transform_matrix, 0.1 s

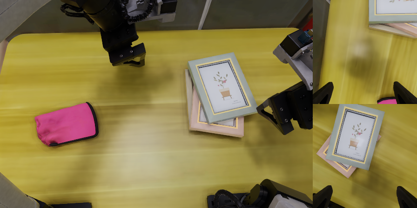R 205 -266 154, 37 18 -91, 43 -90 0, 94. L 350 18 149, 7 -36 -93, -98 -17 -1, 94. Camera 53 -1 546, 36 -4 -93, -5 -100 3
right matrix: 0.826 0.428 0.367 0.205 0.390 -0.904 0.177 -0.266 0.407 -0.003 -0.913 0.154; gripper: 0.094
left matrix: 0.157 -0.985 0.073 0.350 -0.915 -0.173 -0.364 0.018 0.371 -0.010 -0.929 0.149; gripper: 0.094

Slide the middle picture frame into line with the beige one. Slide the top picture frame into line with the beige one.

right matrix: 0.737 0.569 0.364 0.195 0.525 -0.822 0.223 -0.261 0.426 0.027 -0.904 0.121
left matrix: -0.220 -0.971 -0.097 0.352 -0.894 0.240 -0.379 -0.043 0.391 0.004 -0.920 0.120
